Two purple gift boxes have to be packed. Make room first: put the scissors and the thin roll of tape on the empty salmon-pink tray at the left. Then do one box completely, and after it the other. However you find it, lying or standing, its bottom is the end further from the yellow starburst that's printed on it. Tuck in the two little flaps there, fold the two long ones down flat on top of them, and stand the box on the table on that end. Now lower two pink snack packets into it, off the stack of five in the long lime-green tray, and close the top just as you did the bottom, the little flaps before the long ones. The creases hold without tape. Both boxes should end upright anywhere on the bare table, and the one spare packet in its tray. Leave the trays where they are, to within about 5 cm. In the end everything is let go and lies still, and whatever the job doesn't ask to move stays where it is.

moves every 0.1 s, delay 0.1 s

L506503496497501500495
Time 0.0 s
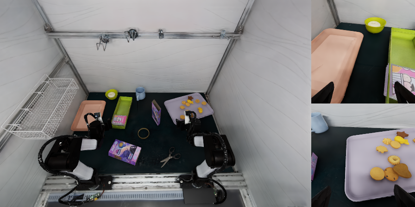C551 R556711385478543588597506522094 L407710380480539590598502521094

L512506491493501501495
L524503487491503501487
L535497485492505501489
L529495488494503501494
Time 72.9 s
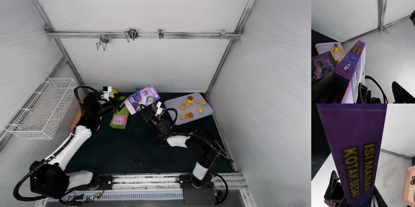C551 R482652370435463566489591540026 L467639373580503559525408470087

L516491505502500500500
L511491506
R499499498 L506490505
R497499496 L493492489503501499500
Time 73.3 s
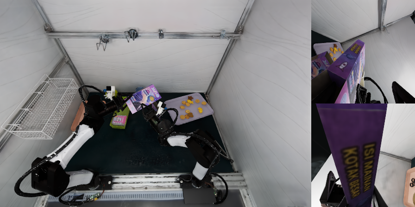C551 R483652371437463568489591540026 L471639374580503560525408470087

R497499496 L483494476503502499500
R497499496 L480495473503503499500
R498499497 L479498468505502499500
L483504471505501499500
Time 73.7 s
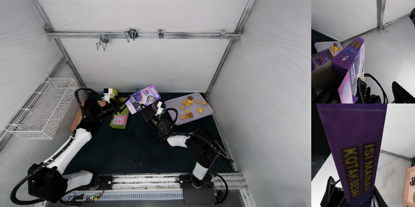C551 R483652371435463567489591540026 L467639369580501560525408468087

L487512473504500500500
R501499501 L493512483502500500500
R502499501 L497508490
R501499501 L499508495
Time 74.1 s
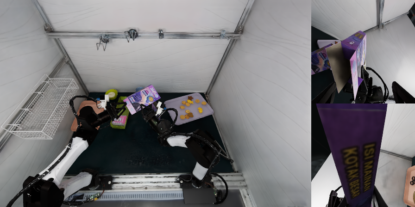C551 R482652370435463566489591540026 L464644362580500560524409468087

L500508496501501500500
L501504496
L501502497
L500503497
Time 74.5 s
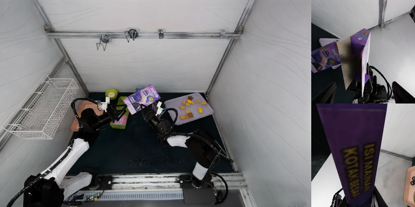C551 R482652370435463566489591540026 L464648361580501560525408468087

L500505497501500500500
L501504497
L501501498
L501498497
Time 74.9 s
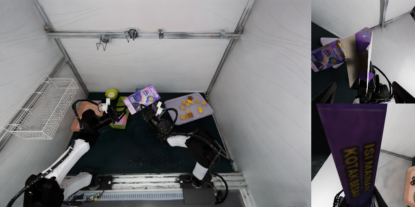C551 R482652370435463566489591540026 L464651361580501560525408469087

L500497498
L500497498
L500498498
L500498498
L500498498
L500497499
L499497499
L500498499
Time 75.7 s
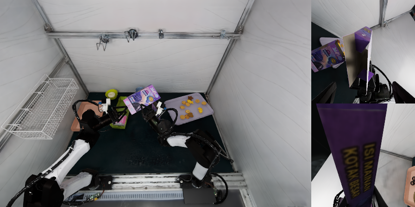C551 R482652370435463566489591540026 L464650361580501559524408468087

hold
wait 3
L500499505500499500500
L501497510500497501500
L507495519
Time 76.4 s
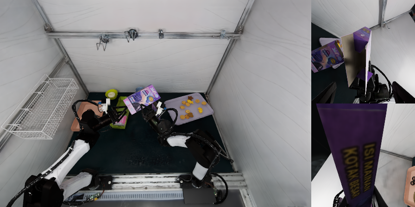C551 R482652370435463566489591540026 L464650361580500560525409468087

L513493526
L516493525499499501500
L515495519498499501500
L509490506
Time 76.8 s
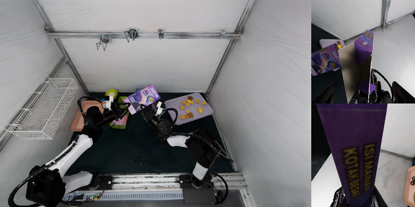C551 R482652370435463566489591540026 L468650366580502560526408470087

L504487498498500501500
L500485495
L499481492
L500477492500499500500
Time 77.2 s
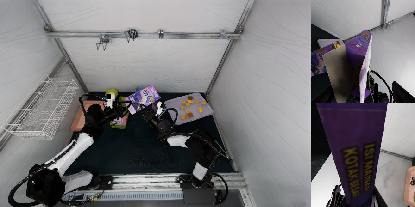C551 R482652370435463566489591540026 L470647366580503560526408470087

L501477493501499500500
L505481499
L507485504501499500500
L513489507
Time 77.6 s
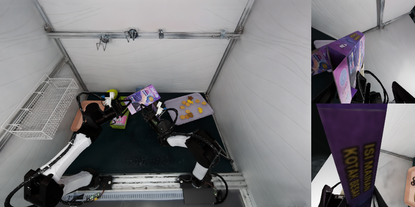C551 R482651370435462566488591540026 L471640364579501561526409469087

L518494511500500500500
L514498511
L507498509
R497501497 L503498505
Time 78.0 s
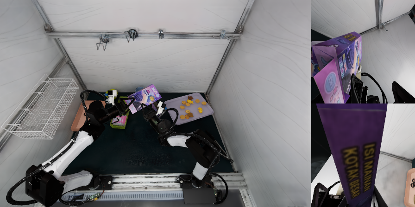C551 R484651371437462568489591540026 L475639366579501561526409468087

R496501497 L503497504
R496500497 L494499494500503500500
R496501497 L484501485500505500500
R496500496 L475503482503504499500
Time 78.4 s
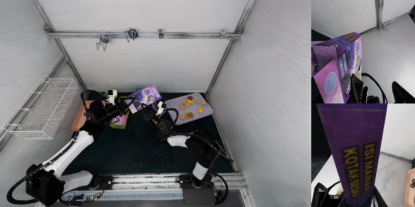C551 R484652371437462568489591540026 L475639366579501561526409468087

R497500498 L469506480506503499500
R501500501 L478519493505502499500
R503500503 L488530507504502500500
R504499503 L495534514503502500500
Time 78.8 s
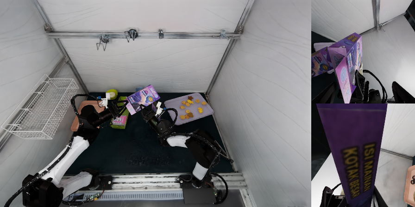C551 R482652370434463565488591540026 L466641363579497561524410465087

R504499503 L496535515500502500500
R504499503 L494531512500501500500
R503499502 L494524508
R502499501 L493524508501501500500
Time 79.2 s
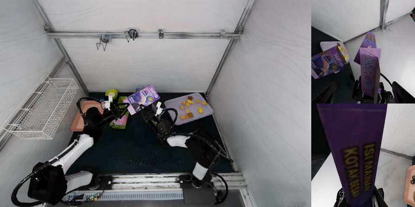C551 R482652370434463565488591540026 L466653368580499561525409466087

L494523508500501500500
R502499501 L494523508499500500500
L499517509498499500500
R501498499 L504515511497499501500
